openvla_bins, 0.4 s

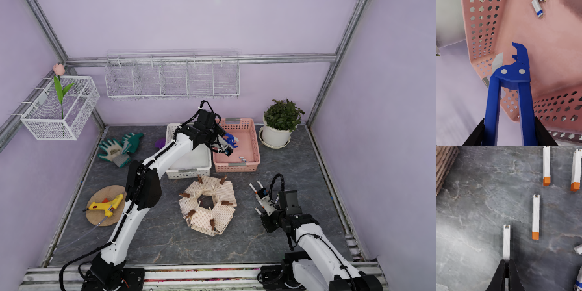R 180 282 874, -33 21 92, 85 -36 38, 6. L 14 -46 1010, 47 -3 88, -60 72 35, 47. Camera 874, 0 -64 -77

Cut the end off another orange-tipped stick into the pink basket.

128 135 134 128 129 126 0 128 128 128 128 128 128 126
